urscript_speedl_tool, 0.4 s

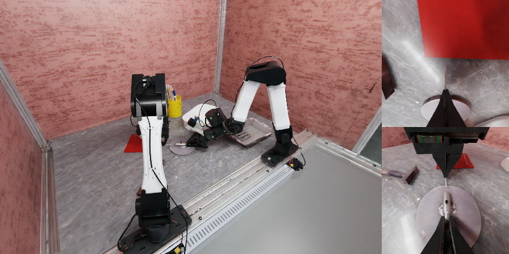R -11 538 671, -86 51 1, 1 0 100, 12. L -134 533 669, 1 100 -3, -6 3 100, 1. Camera 561, 0 55 84, 100 0 0

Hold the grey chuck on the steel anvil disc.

speedl(in_tool([-0.005, -0.002, 0.002, 0.00, -0.02, -0.01]), a=5) # right
rq_move(255) # right
speedl(in_tool([-0.007, -0.003, 0.006, 0.01, 0.00, 0.01]), a=5) # left
rq_move(255) # left
